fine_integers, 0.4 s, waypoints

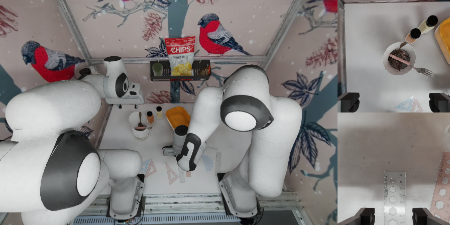R 172 6 33, 0 0 -100, 8 -100 0, 42. L 331 296 322, -1 0 -100, -2 -100 0, 78. Camera -210 69 894, 65 0 -76, -1 -100 -1
17200,596,3346,31390,1242,-61,4178,33091,29593,32250,-31390,264,218,7763

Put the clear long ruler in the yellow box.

17269,580,906,31392,1233,-52,4171,33091,29593,32250,-31390,264,218,7800
